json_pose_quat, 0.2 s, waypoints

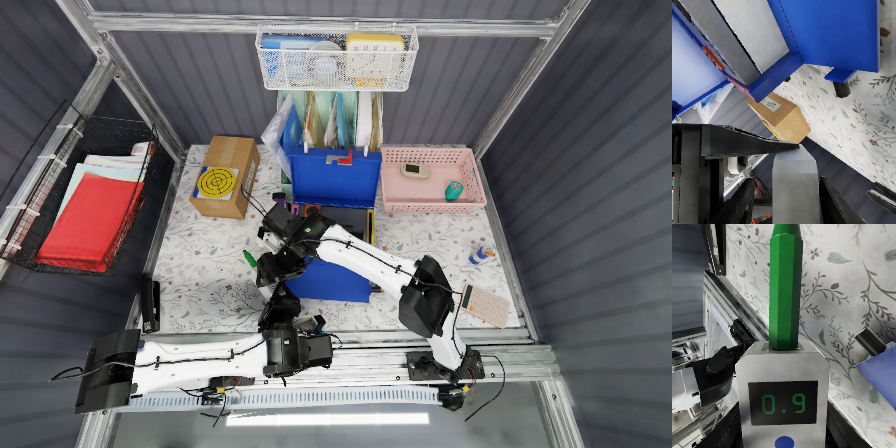R 204 158 147, -31 59 -75, 38 -65 -66, 50. L 171 132 153, 87 18 -47, -49 48 -72, 48. Camera 1 1 850, 46 -2 -89, -3 -100 1
{"right": {"position": [0.204, 0.158, 0.147], "rotation": [0.345, -0.904, -0.241, 0.077], "gripper": 0.050}, "left": {"position": [0.171, 0.132, 0.153], "rotation": [0.481, -0.471, 0.715, -0.189], "gripper": 0.048}}

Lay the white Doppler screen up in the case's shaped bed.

{"right": {"position": [0.205, 0.159, 0.152], "rotation": [0.352, -0.901, -0.241, 0.074], "gripper": 0.009}, "left": {"position": [0.148, 0.131, 0.164], "rotation": [0.479, -0.473, 0.716, -0.188], "gripper": 0.049}}
